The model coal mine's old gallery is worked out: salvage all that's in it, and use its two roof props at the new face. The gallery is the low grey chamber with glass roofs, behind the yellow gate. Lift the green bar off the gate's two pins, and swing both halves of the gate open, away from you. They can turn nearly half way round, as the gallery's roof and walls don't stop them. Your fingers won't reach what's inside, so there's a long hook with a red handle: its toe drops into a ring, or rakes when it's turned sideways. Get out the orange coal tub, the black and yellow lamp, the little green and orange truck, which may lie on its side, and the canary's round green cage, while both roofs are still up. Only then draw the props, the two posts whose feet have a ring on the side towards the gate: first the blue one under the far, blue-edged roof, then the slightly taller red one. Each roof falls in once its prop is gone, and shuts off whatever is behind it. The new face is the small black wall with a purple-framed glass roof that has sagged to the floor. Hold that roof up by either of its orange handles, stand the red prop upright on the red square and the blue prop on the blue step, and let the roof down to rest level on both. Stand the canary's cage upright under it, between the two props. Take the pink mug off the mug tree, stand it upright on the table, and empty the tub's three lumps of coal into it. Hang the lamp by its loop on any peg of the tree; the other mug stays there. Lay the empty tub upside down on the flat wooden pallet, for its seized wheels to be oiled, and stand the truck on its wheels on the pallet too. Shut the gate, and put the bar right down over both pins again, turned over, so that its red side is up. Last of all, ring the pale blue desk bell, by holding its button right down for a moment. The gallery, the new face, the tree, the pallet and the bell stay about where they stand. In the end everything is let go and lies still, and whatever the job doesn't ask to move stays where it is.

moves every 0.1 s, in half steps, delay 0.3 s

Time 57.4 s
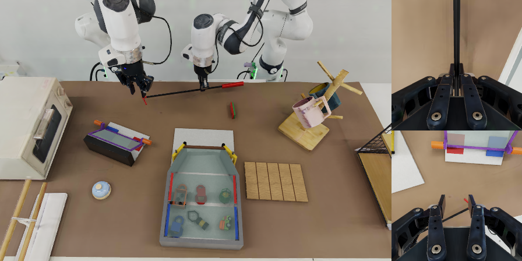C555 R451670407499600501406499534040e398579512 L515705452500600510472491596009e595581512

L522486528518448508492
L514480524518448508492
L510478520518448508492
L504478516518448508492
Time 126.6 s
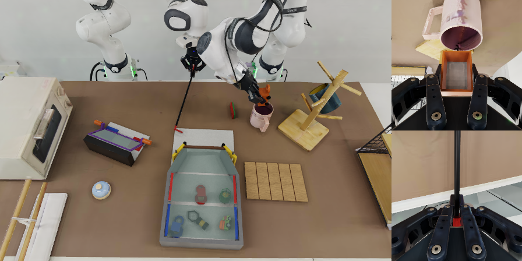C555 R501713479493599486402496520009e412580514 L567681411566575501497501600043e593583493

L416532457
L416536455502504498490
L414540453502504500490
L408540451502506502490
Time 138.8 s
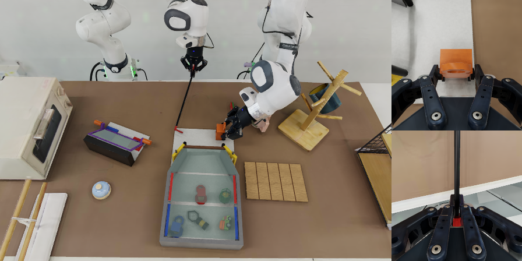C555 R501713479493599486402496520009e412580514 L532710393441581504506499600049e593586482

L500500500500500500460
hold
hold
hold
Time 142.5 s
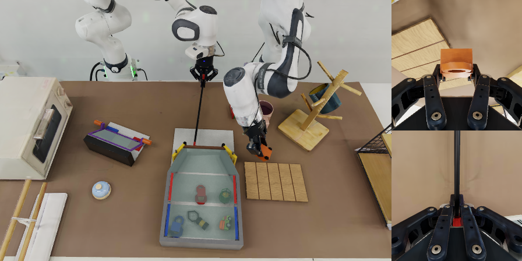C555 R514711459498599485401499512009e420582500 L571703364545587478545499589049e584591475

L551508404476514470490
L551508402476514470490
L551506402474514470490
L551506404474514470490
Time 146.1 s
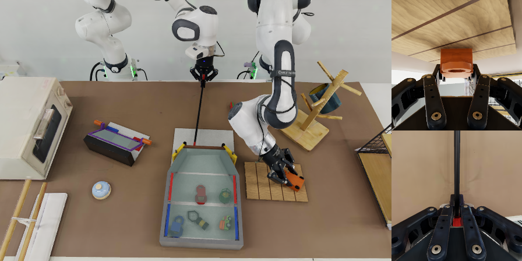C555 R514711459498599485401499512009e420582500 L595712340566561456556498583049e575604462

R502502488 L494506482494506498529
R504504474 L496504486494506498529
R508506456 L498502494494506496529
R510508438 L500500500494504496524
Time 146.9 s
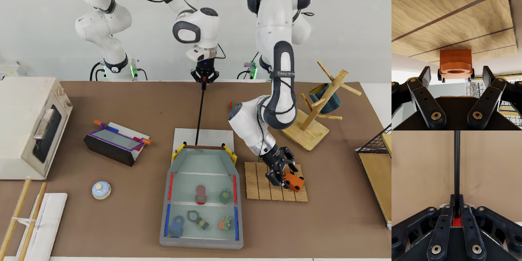C555 R515711453498599484401500512009e422583496 L595713340566561456556498582078e575604462

R489504404504504506492 L484482504492506498500
R487502404502504508492 L470470514494506498500
R487500404502504508492 L452454528494506498500
R487500406502504506492 L440438542494504498500
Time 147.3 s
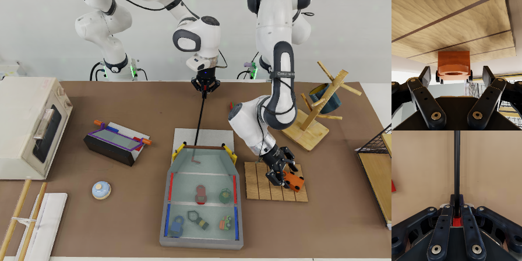C555 R515712439497599485401499517009e423585489 L595713340566561456556498583078e575603462

R487502410 L436426556496498500500
R485502414502502502492 L434422566496494506500
R488504440 L452442558496494506500
R486504444502498500492 L466456562498484518500
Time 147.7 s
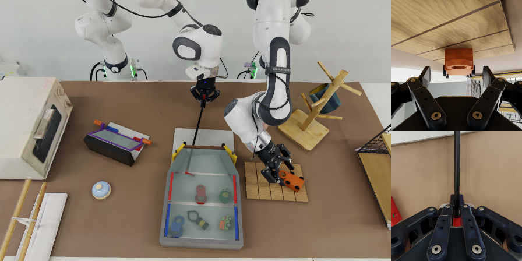C555 R513712425494599485402497521009e425588483 L589708342566560454558499582078e575601466

R484502446502496498492 L478466566500472528500
R478500438500494494492 L481468570500464534500
R476502434500494492492 L481464570500462538500
R480504434500492488492 L479464572500462538500
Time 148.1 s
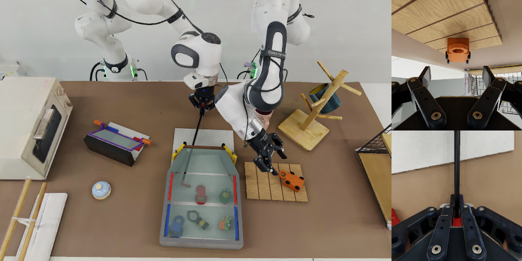C555 R511713416494599486403498523009e425590478 L582700349565563457553503585078e577596471

R484504440500492488492 L479464572498462540500
R492504448500492488492 L479466572498460540500
R498504456500492488492 L479468572500460540500
R502504472502494490492 L481468574500460540500
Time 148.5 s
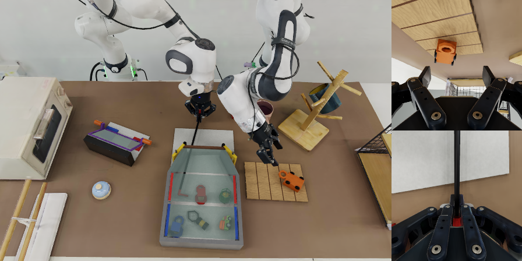C555 R508713405499599484402502521009e424590475 L580695357559576471532512594078e582591476

R504502484502496492492 L479468572500460540500
R506496494504496494492 L479468574500460540500
R506492496504496496492 L479468574500460540500
R508486496 L477470574500460540500
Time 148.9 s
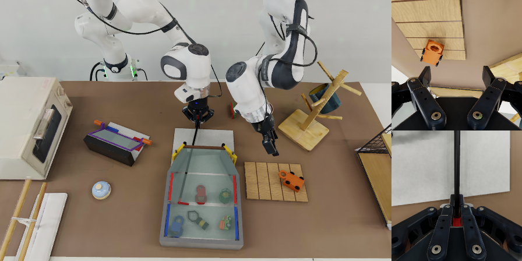C555 R507713401502599483402505519009e423591474 L577690365548586481510516598078e588588481

R508482496 L477470574500460540500
R508480496 L477470574500460540500
R506480498 L477468576500460540500
R504484502 L477468576502460540500
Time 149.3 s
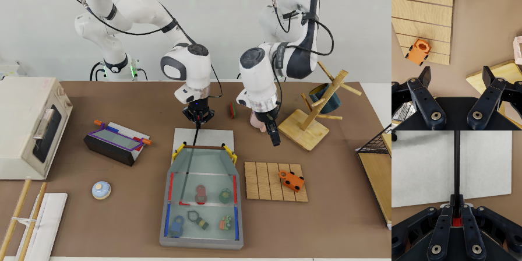C555 R508712400503598482402506519009e423591473 L575686372535593488490517598078e594585486

R502490506 L479468578502460540500
R500494510 L486478562502470530500
R500496510 L486480558502472528500
R500496510 L484484554502474526500
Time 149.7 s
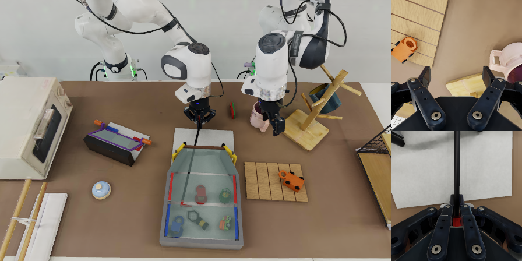C555 R509710398503598482402507519009e423591473 L572681380519598493468513594078e602582492

R500496510 L484486550502474526500
R500496510 L486490540500482520500
R500496510 L488490536500484518500
R500496508 L488492532500484518500
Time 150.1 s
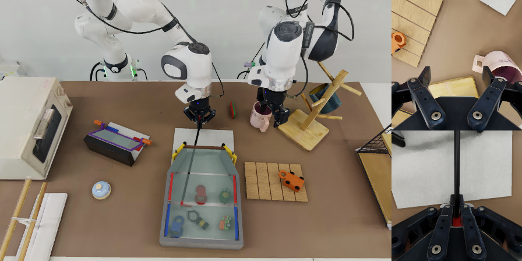C555 R509710398503598482402507519009e423591473 L571678385508600495455508589078e608581497

R498496506 L486492530500484518500
R498496504 L488492528500484518500
R498496504 L488492528498484518500
R498496502 L488492528498484518500
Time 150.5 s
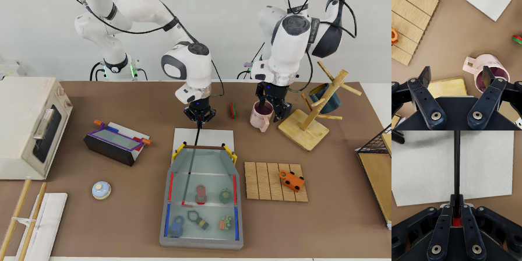C555 R509710399504599485402507518009e423591473 L570676389502600496449505586078e611581501

R498496502 L490496526498488516500
R496496502 L492498522500492512500
R496496502 L492500516500496510500
R496496502 L492502512500496508500
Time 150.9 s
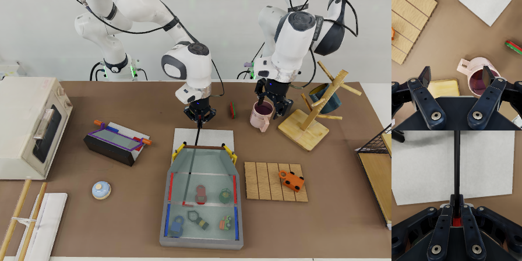C555 R509710399504599485402507518009e423591473 L569675391497600495444502583078e614580503

R496496502 L492502510500496506500
R496496502 L492502510500496506500
R496496502 L492502510500496506500
R496496500 L492502510500496506500
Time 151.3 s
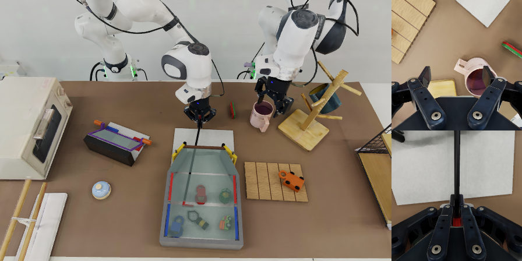C555 R510710399504599485402507518009e423591473 L569675392496600495443501582078e615581504

R496496500 L492502510500496506500
R496498500 L492502510500498506500
R496498500 L494502510500498506500
L496500508
L496500506
L496500506
L494500504
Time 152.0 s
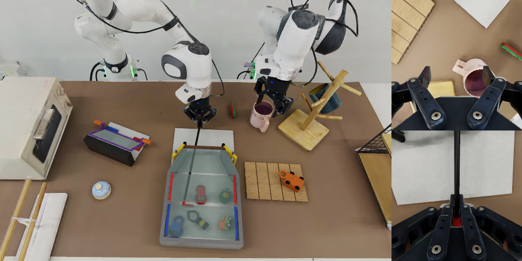C555 R510710399504599485402507518009e423591474 L569675392494600495442500582078e615581504

L494500504
L494500504
L494500504
L494500504
L496500504
L496498504
L496498504
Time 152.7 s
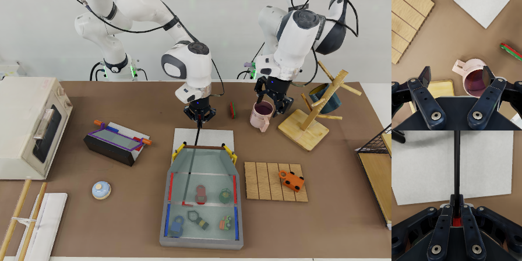C555 R509709399504599485402507518009e423591474 L569675392494600495442500581078e616581505

L496498502
hold
hold
hold
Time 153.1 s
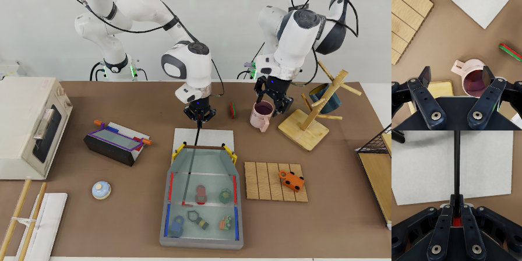C555 R509709399504599485402506518009e423591474 L569675393493600495442500581078e616581505

hold
hold
hold
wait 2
R502500496498502500492
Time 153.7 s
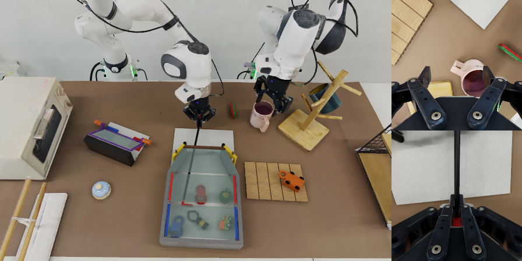C555 R509709399504599485402506518009e423591474 L568675393493600495442500581078e616581505

R504498494
R504498484
R504498476
R504498466
R506498460
R510500456
R512502454
R514506462
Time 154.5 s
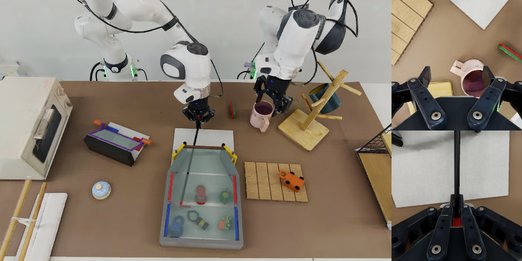C555 R508709397503599484402506519009e423591474 L568675393493600495442500581078e616581505

R514510470
R516516478
R518520484
R520526486
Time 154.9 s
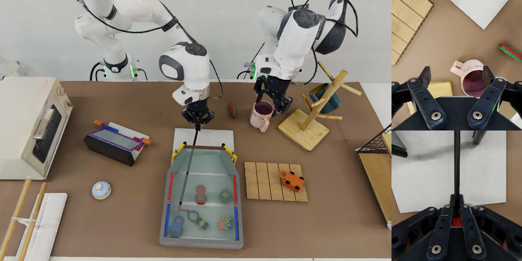C555 R507708393504598483402507519009e423592473 L568675393493600495442500581078e616581505

R518528490
R520528490
R520528490
R518522486
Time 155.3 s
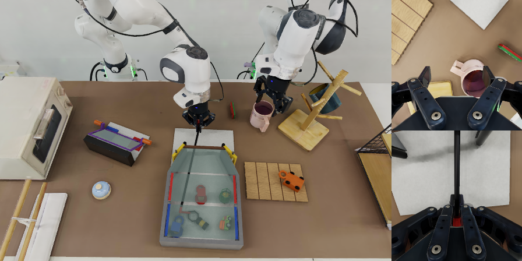C555 R508710393504599485402507519009e424593471 L568675393493600495442500581078e616581505

R516516486
R514514486494500502492
R512514488496502504492
R510516490496502508492
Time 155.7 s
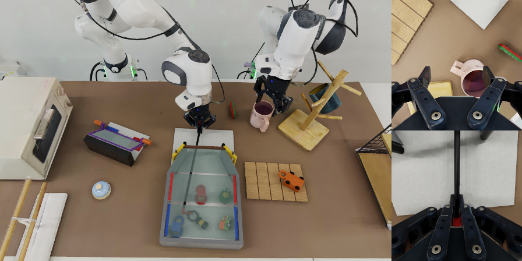C555 R509713394503599486402506518009e425594469 L568675393493600495442500581078e616581505

R508516492498502510492
R508514498500504516492
R510512502500506518492
R512510504500508520492
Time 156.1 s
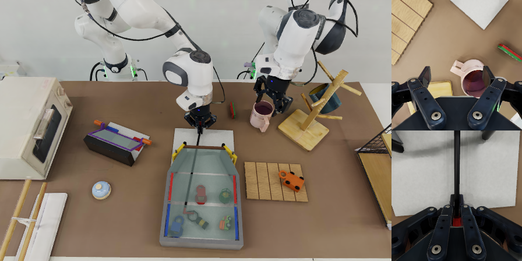C555 R510713394501599485402504517009e426595469 L568675393493600495442500581078e616581505

R514508504500508522492
R512508498500508518492
R512508498500508516492
R512508496500508516492
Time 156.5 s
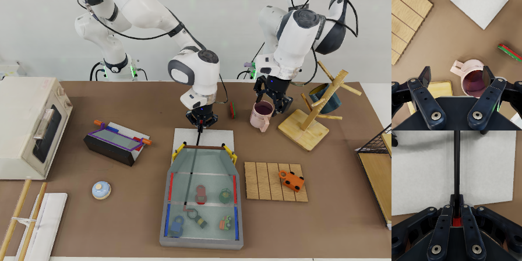C555 R510713398491599488402494518009e428596469 L568675393493600495442500581078e616581505

R510508496498508516492
R510510494498508512492
R508510488496506508492
R506510484496506506492
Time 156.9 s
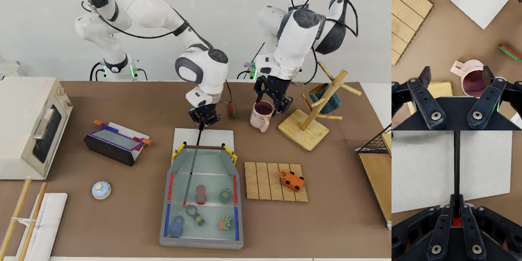C555 R511713400485598490403487520009e431597468 L568675393493600495442500581078e616581505

R502510484494504504492
R502510484494504504492
R502510484494504504492
R504510486494504504492
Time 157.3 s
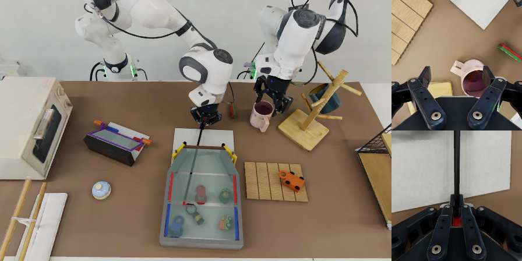C555 R511713400483598490403486521009e432598468 L568675393493600495442500581078e616581505

R504508486494504504492
R504508486496504504492
R504508486496504504492
R504508486496504504492
R504508486496504504492
R504508486494504504492
R504508486494504502492
R504508486494504502492
R504508486494504502492
R504508486494504502492
R504508486496504502492
R506508488
R506506490
R506504490
